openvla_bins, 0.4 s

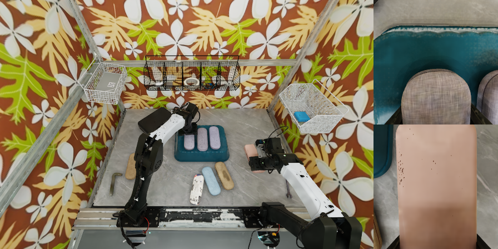R 367 207 807, -2 29 96, 100 -5 3, 67. L 15 53 943, 13 38 92, 99 -7 -12, 64. Camera 864, -1 -64 -77

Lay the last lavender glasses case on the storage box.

128 128 128 128 128 128 140 127 121 118 127 127 129 223
